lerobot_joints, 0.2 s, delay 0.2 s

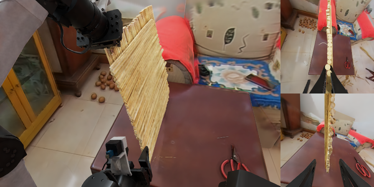R joints 75 69 13 33 77 5, 215 -18 160, 99 -6 -9, -3 -95 30, 59. L joints -22 93 130 -82 -5 -26, 344 57 419, 69 -19 -70, -1 -97 26, 10. Camera -97 -87 631, 76 14 -63, 18 -98 0
{"right_j1.pos": 74.5, "right_j2.pos": 69.1, "right_j3.pos": 12.6, "right_j4.pos": 32.9, "right_j5.pos": 77.2, "right_j6.pos": 5.2, "right_grip.pos": 63, "left_j1.pos": -21.9, "left_j2.pos": 92.9, "left_j3.pos": 130.4, "left_j4.pos": -82.1, "left_j5.pos": -4.6, "left_j6.pos": -25.8, "left_grip.pos": 10}

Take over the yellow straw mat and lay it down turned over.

{"right_j1.pos": 74.4, "right_j2.pos": 76.4, "right_j3.pos": 9.7, "right_j4.pos": 60.8, "right_j5.pos": 76.4, "right_j6.pos": -10.6, "right_grip.pos": 63, "left_j1.pos": -21.7, "left_j2.pos": 92.7, "left_j3.pos": 130.1, "left_j4.pos": -81.3, "left_j5.pos": -3.5, "left_j6.pos": -25.0, "left_grip.pos": 0}
